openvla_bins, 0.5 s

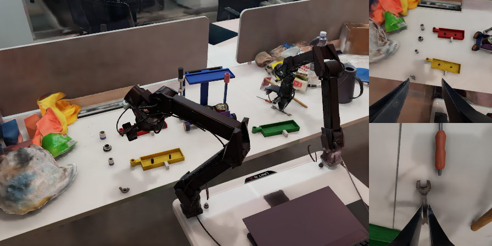R 476 -66 1622, 0 80 60, 73 -40 54, 10. L -148 32 1132, -31 36 88, 84 -34 43, 62. Camera 930, 0 -80 -60

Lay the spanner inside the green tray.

121 107 87 128 95 102 0 128 128 128 128 128 128 180
